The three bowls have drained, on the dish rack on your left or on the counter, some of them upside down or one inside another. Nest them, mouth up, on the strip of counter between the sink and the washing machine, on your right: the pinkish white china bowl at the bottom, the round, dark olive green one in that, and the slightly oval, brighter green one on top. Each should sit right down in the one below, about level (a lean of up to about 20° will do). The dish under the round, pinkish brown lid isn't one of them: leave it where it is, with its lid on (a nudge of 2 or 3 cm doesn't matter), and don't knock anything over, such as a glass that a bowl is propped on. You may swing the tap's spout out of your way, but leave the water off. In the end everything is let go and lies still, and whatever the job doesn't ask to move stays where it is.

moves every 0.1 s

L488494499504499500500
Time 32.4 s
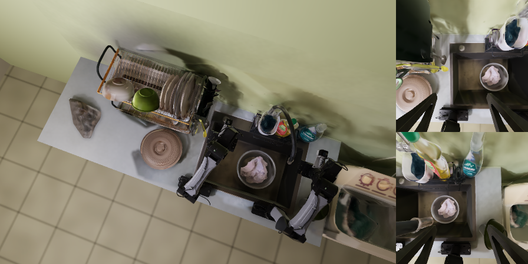C576 R640804281518590540593498463092 L533807318511589545593506465092

L476489498507498499500
L454479495515496499491
L437469492523494499491
L432464493529492500487
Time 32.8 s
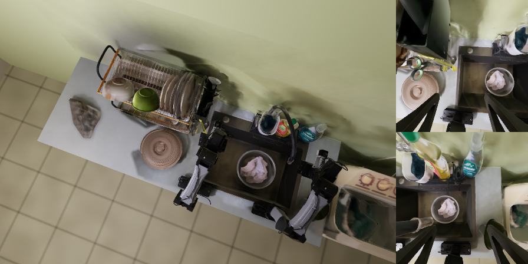C576 R640804281518590540593498463092 L518803317507582556596509475082

L435464498532490501491
L442467510531489503488
L447469521530488505493
L449465530531488506489
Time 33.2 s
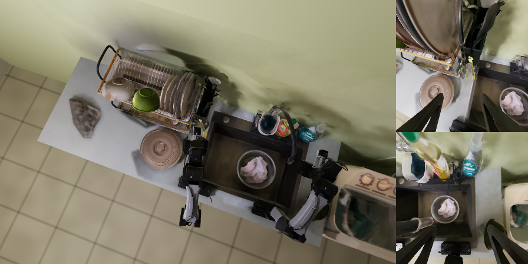C576 R640804281518590540593498463092 L495796317490564576599516499067

L449461535532488507492
L443455538533489510488
L440451539534490512492
L435450537532491515490
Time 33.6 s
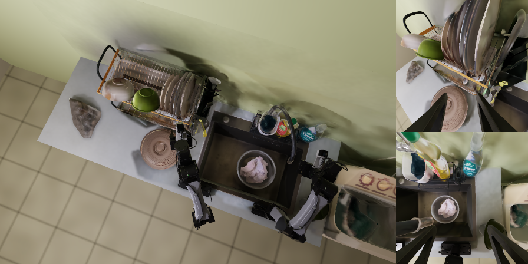C576 R640804281518590540593498463092 L474791325469544585595520524052

L434451536530493517493
L432453533528496520490
L429460532524497521493
L428465527521499524490
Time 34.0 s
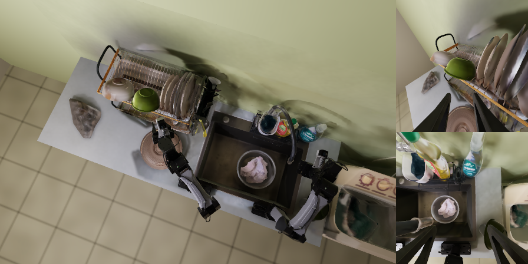C576 R640804281518590540593498463092 L448785334454523586588525541040

L429465524519500526493
L430467518518502530493
L431469516516503533500
L432480515512504536500
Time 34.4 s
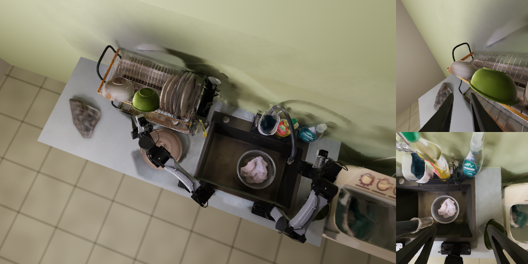C576 R640804281518590540593498463092 L421785339447504585580536548032

L435487514510504539500
L444493515508505543500
L451495516506505546500
L464494519505505548500
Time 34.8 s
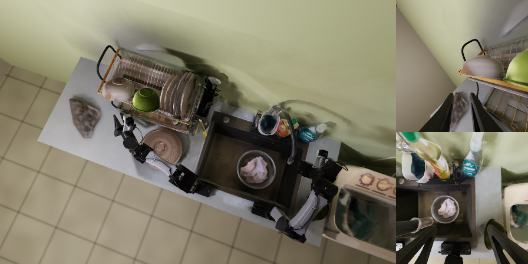C576 R640804281518590540593498463092 L398796345450489586568556547032

L473491521505504550500
L485484520506503549500
L493484519507502547500
L500484515506500541500
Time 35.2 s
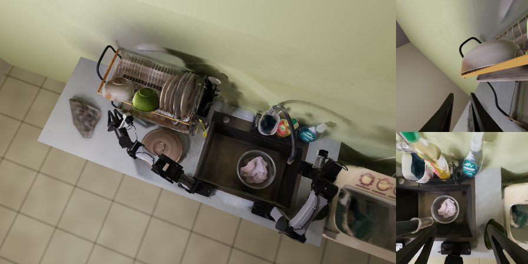C576 R640804281518590540593498463092 L390802352460472587546576545032

L504486514506500536500
L506487511505499529500
L507488510505500524500
L508488508504500517500
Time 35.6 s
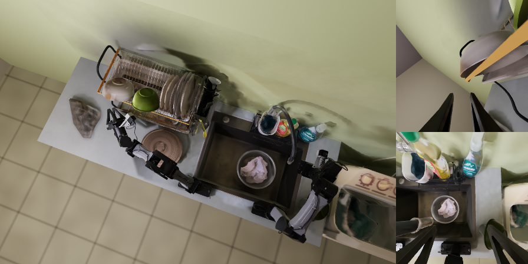C576 R640804281518590540593498463092 L389803354467462586527584548032

L507488507503501512500
L506489505502501508500
L505490505502501506500
L504493505502501505500
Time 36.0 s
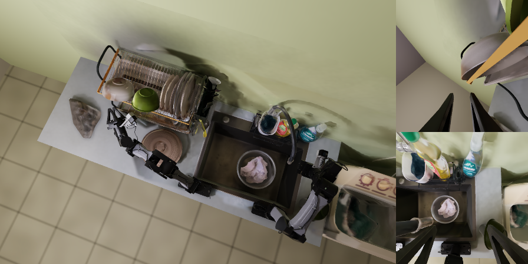C576 R640804281518590540593498463092 L390801354469459586522585549032

L504493505502501504500
L503495505501501503500
L502499504
hold
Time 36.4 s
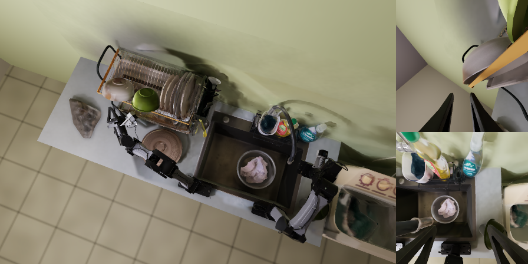C576 R640804281518590540593498463092 L391800356471457585520585550032

hold
hold
hold
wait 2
L495500504501505500500
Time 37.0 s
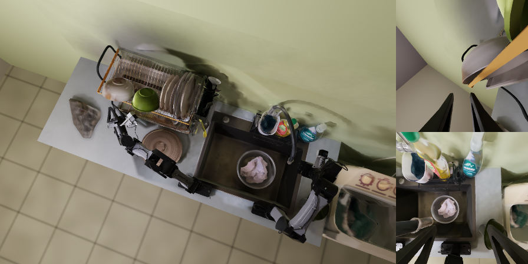C576 R640804281518590540593498463092 L390800356471457586520585549032

L491499508501509499500
L488500511501513498500
L487503510501515495500
L489502510501516494500
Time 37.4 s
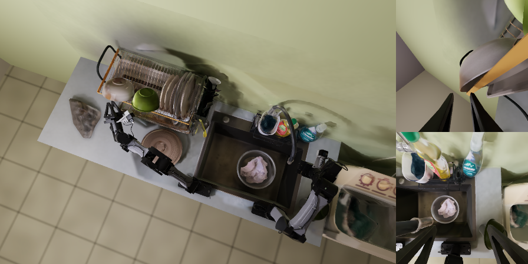C576 R640804281518590540593498463092 L388799362483455588523584548032

L488502508501515494500
L490499506500510494500
L493496506499506494500
L495494507499503494500
